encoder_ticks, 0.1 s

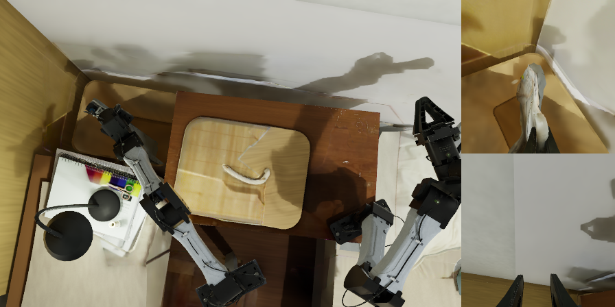R joints -58 44 54 -9 -50 78, 238 -366 416, 99 -14 1, -2 -22 -98, 29. L joints 10 170 140 -10 -1 -18, 698 359 -46, 76 15 -63, 37 -90 22, 9. Camera 208 132 1248, 14 -7 -99, -43 -90 0
1390,2544,2658,1949,1481,2941,29,2163,3977,3642,1935,2035,1849,9

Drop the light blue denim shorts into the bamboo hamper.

1390,2544,2658,1949,1481,2941,30,2145,4030,3655,1960,1971,1876,0
